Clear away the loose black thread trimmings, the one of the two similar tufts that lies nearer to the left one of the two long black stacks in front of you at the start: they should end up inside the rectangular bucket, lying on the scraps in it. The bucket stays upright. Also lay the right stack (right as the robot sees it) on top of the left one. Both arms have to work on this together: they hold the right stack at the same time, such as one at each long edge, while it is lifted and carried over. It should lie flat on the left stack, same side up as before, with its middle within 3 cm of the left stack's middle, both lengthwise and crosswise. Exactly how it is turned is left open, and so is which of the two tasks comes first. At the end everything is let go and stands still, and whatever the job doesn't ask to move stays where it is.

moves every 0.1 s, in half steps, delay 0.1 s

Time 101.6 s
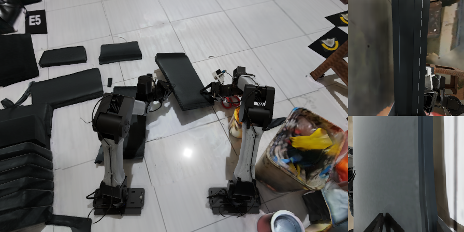C560 R534707403412545517548586518059 L500696407573529562529405511018

R490466494499500514491 L490494496496498504514
R487458487497500516491 L483494489492500506496
R479454477497500514491 L473498477490504506500
R477458473498500508491 L472494465488508503500
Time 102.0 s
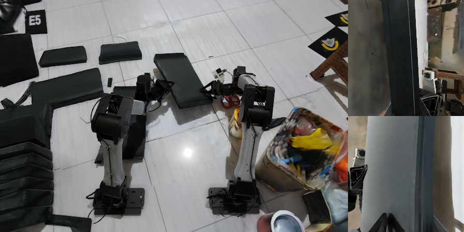C560 R532703403409538516540591515050 L497696408569531565532406510023

R477454475502502506491 L474500463490510500500
R481450483508502502491 L482506465490512500505
R486452491512502497491 L487510469490510500505
R488456495516502497491 L489516472488510501500
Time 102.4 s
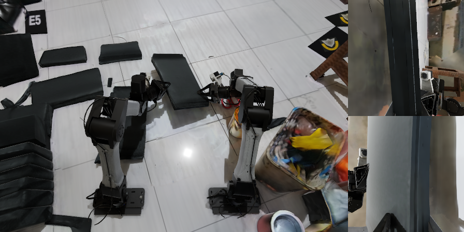C560 R528701398406532513533594507042 L493693405569532565534407510024

R492466496516502495491 L493512472488510497500
R494468498518502495491 L497512470488510497500
R492468500520502493491 L497512470486510497500
R492468500522502493491 L497510470488512497500
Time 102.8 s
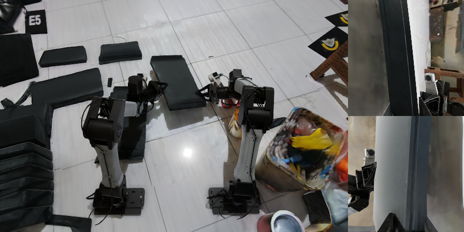C560 R526699396406530513531595504036 L490694404568533565536407510026

R496468504524502491491 L501508472488512495500
R500472508524502491491 L505508474488512495500
R502476510524502489492 L509510476488510495500
R504480510524500489495 L511510477488510495500
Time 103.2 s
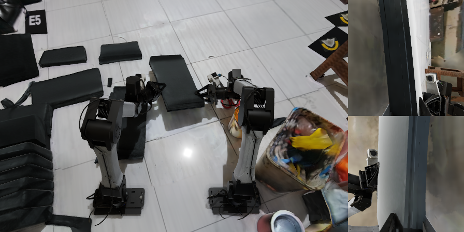C560 R524697394405528513529596503032 L488694403568533565536407510027

R504480510525500487495 L513512477486510495500
R506480510525500487506 L513510477488510495500
R506482510523500487500 L513510477488510495500
R505488512522500489500 L511514479488510495500
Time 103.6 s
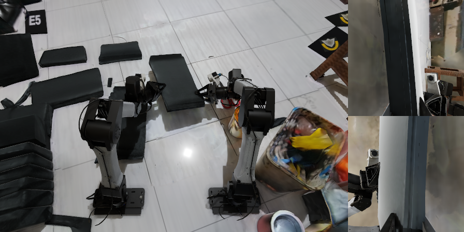C560 R524695394405529514530595505031 L488693403569533565536407509027

R502496510516500493500 L511518481488508497500
R502502508510500496500 L511520483488506499500
R502504508506502496500 L511518485490506498500
R502502508 L512514489494506498500
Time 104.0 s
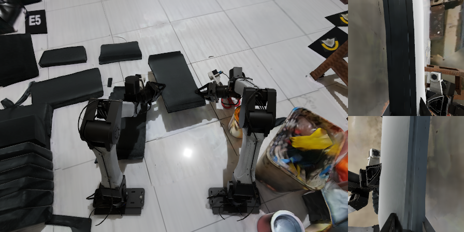C560 R524694395406531516533594511031 L488693402570534563535407512027

R502502506 L510510492496506500500
R502500506 L510508492
R502500504 L510506494
R502500504 L510504494
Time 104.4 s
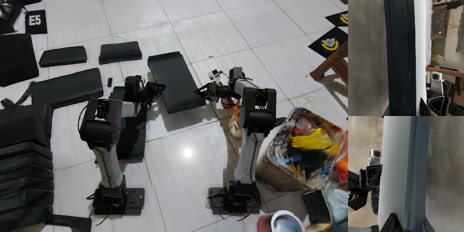C560 R524694395406531516533594513031 L487694401570535562535407514028

R502500504 L510504494
L510504494
L510504494
L510504496
R485500489 L491504482500506500500
R471500475 L475504469500508500500
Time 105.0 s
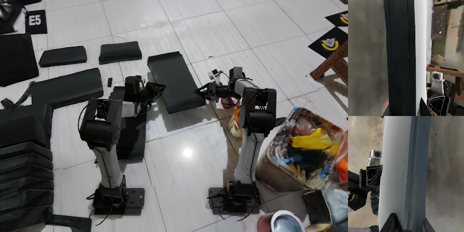C560 R524694395406531517533593513031 L488694401570536562535407514028

R454500466498504500500 L460504458502508500500
R446494466 L452496458504508502500
R445490471504504504500 L452488464508508504500
R447486474504504504500 L452484466510508504500
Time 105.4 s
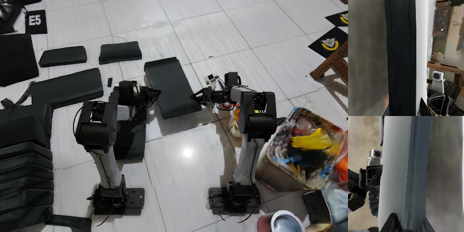C560 R518696388408534517536593510031 L481697394572537558533407518028

R441488469504504504500 L446486460510508504500
R432490463504506504500 L440488455510508504500
R430492461504506504500 L438490453510508504500
R428490461504508504500 L438488453510510506500
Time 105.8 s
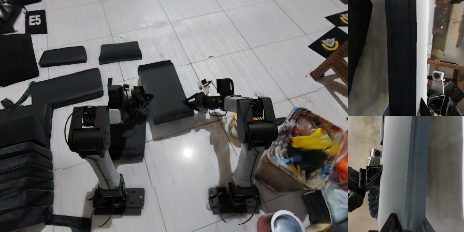C560 R509696380408534519537592510031 L472697387574537557533407517028

R428488463504508506500 L436486453510510506500
R430488465506508506500 L438488453510510506500
R428490463504508506500 L438490451508508504500
R428492463504508506500 L437492447508510504500
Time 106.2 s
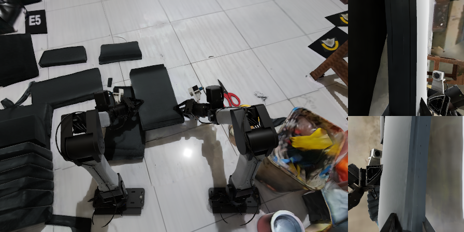C560 R498695371409534522537592510031 L461696380575536555533407515028

R430492463504508504500 L439494447506510504500
R434490467502508506500 L448494450506510504500
R441488473504510506500 L454488458506510504500
R445486477506510506500 L458486460508510504500
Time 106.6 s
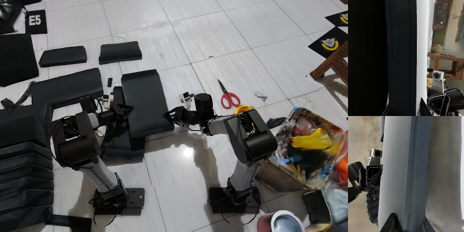C560 R487695363409534523537592509031 L451697372576536553533407515028

R445488477504510506500 L458488460506510502500
R445492477502510506500 L458494458504510502500
R445496475500510504500 L460502456500510500500
R447500470498510504500 L462508452498508498500
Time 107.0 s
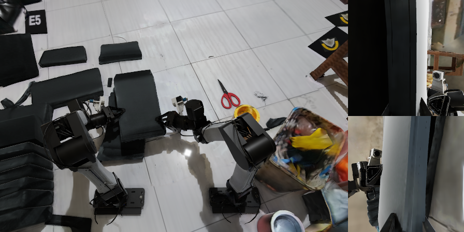C560 R480694358409533526536592511031 L443694368577535553535407511028

R446500468498510504500 L462510448496508498500
R444502467498510504500 L457512446494508500500
R444504469498510506500 L459514446492510500500
R451506472498510506500 L466516448492510500500
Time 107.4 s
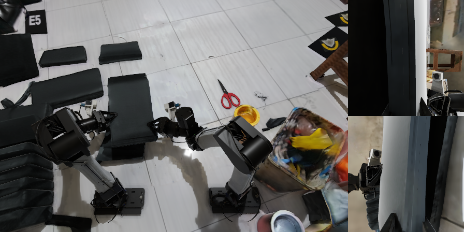C560 R470694351410533529537592510031 L434694362578533553534406507028

R459516480498508506500 L474524451490510500500
R467522487500506506500 L482532457488510503500
R472526493500504506500 L486536461486510503500
R480522499 L494532464484510503500
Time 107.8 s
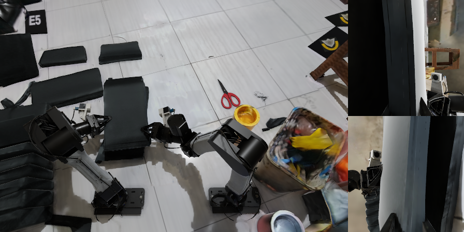C560 R465695346411532532537592509031 L429695358579530554533406503028

R484524501 L499534468482510503500
R488524503 L503534470480510503500
R490528504 L503540470478510503500
R490528504 L505540470478510503500
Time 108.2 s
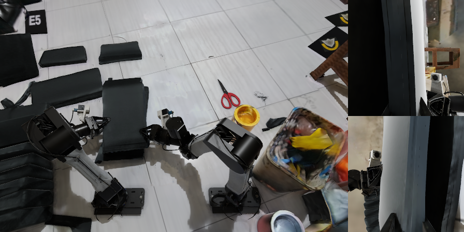C560 R463697345411532532536593510031 L428697358579529555534406501028

R492530504 L505542470478510503500
R492530504 L507544470478510501500
R492528504 L507540468476510501500
R494522504 L507536468476510501500
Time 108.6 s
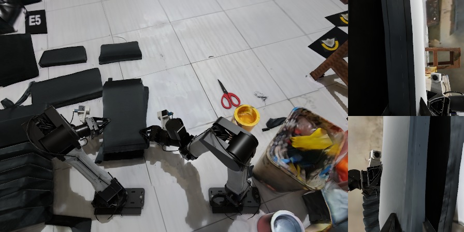C560 R463699345411531532536593510031 L427699358579529554534406501028

R494516504 L507530468476510501500
R494516504 L509530468476510501500
R494516504 L509530468476510501500
R494516504 L509530468476510501500
R494516504 L509528468476510501500
R494516504 L509530468476508501500
R498530506 L503544468476510501500
R502544506 L498558466476510501500
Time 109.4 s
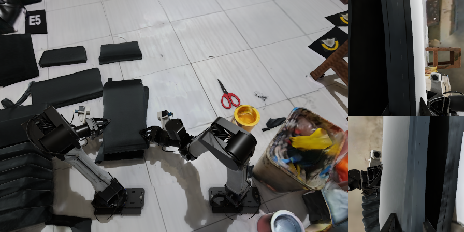C560 R463699345411531532536593510031 L427699358579529554534406501028

R504548506 L498564466476510501500
R506544508 L496560466478508503500
R504514506500502500514 L497544468480508505500
R502492504502500498508 L497534470480508505500
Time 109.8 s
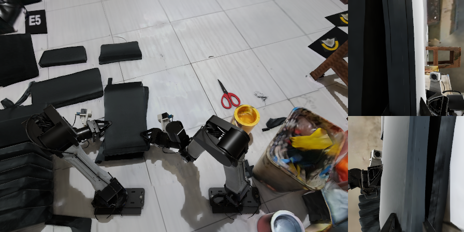C560 R463704345410531531536593510033 L427704357580528553532405502028

R514490507500502498509 L497532470480508505500
R527490515 L495532470480508505500
R541494520498506502505 L495534472482508507500
R555502521496506500500 L491538474484508511500
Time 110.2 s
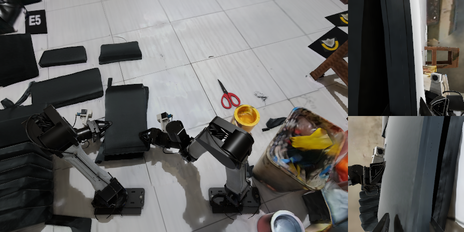C560 R463702343410532530536592512045 L428703357580528553530405504028

R561504527496508498500 L494516494501504512508
R561500527496508498500 L497488514513498511508
R551486526496508496500 L485480513512496507511
R547486518492508490500 L472474505508496504507
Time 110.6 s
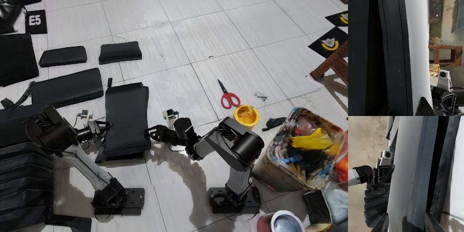C560 R470695346409527531533593517047 L428705356580530552533406503037

R542498508483506483500 L454476500504496502506
R542518504475506475500 L440482495
R538532508471508471500 L443468487496496496505
R535534510469510471500 L457448478490498492500
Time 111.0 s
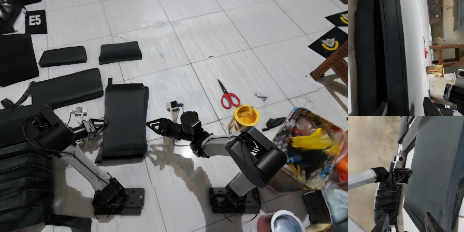C560 R473682346408521532529592525047 L422704358578530554539408496044

R531546511469510473500 L479432479486500493500
R529560511469510475500 L495432482484500493500
R527570511469510477500 L505440482484500493500
R523570513469510477500 L505442484486500495500
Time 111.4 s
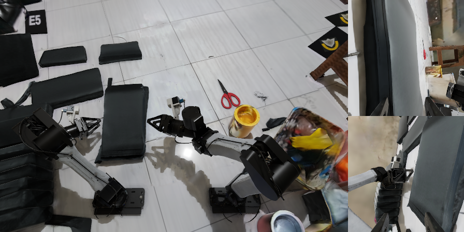C560 R475676346409525532533591524047 L416698357578531555540408495047

R521560513473510481500 L503446486486500497500
R519550515475510483500 L501452486486500497500
R519548515477510485500 L501456486486498497500
R519550515477510485500 L501456486486498495500
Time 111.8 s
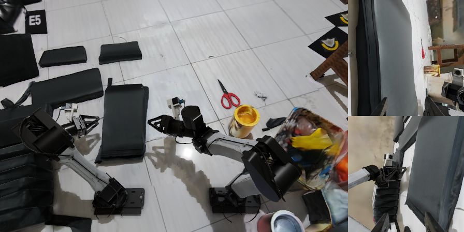C560 R475677346409528531536591522047 L416694357578532555541409495047

R521552515477510485500 L501456486486498495500
R519552515477510485500 L501460488486498495500
R519552517477510487500 L501466488486498495500
R517552517477510487500 L501470486486498495500
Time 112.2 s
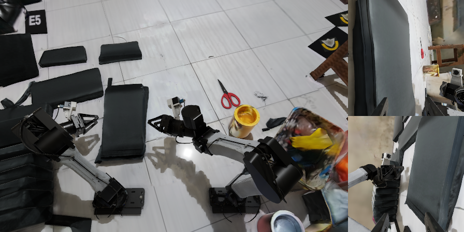C560 R475677346409529531536590522047 L415691357578532554541409495047

R519552517475510487500 L501472486486496495500
R517552515477510487500 L501474488488496495500
R515550513477510487500 L501474488488496495500
R508546506479506489500 L502478490490498496500
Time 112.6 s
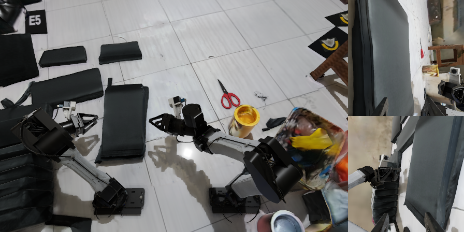C560 R477678347410531532538590519047 L415690356577533554541409497047

R506536504486506493500 L504486492492498496500
R504518504492504496500 L502494496494500496500
R502504502
hold
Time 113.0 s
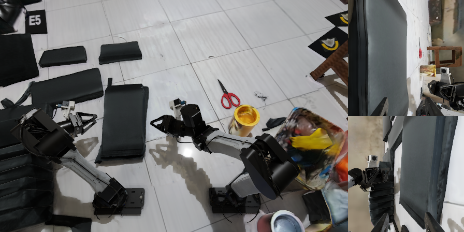C560 R477683347412537531542590511047 L416687355578534553539408501047

L498504500
L498504502
L500504502
L500504502
L500504502
L500504502
L500504502
L500504502
L500504502
L500504502
L500504502
L500504500
L498504500
L500504500
hold
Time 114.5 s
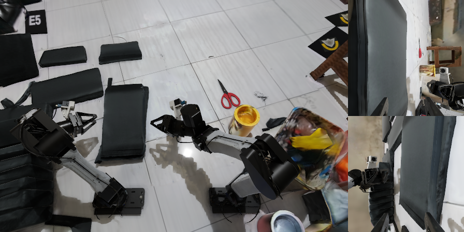C560 R477683347413537531542590511047 L416687355578534553539408502047

hold
hold
hold
hold
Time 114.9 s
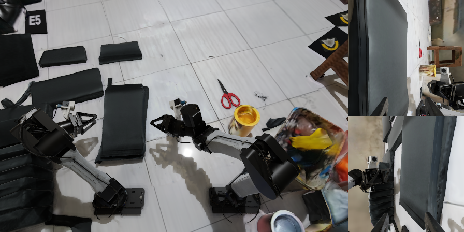C560 R477683348412537531542590511047 L415687355578534553539408501047

hold
hold
hold
hold
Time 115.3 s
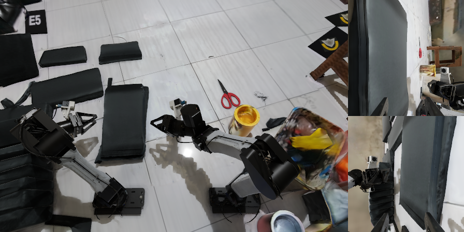C560 R477683348412537531542590511047 L415687355578534553539408501047

hold
hold
hold
hold
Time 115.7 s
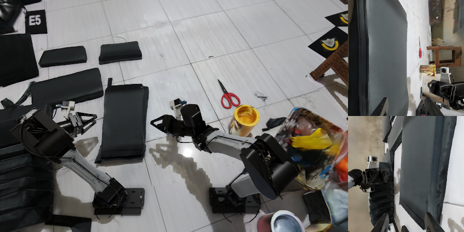C560 R477683348412537531542590511047 L415687355578534553539408501047

hold
hold
hold
hold
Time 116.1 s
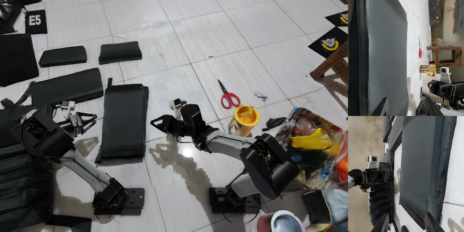C560 R477683348412537531542590511047 L415687355578534553539408501047

done
